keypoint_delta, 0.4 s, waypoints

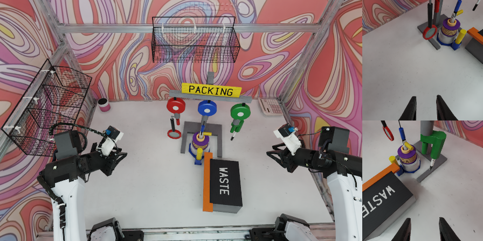R 326 617 359, -52 63 58, 76 1 66, 35. L -208 614 348, 49 62 61, 78 0 -62, 25. Camera 872, 0 78 63, 100 0 0

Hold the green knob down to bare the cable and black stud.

done
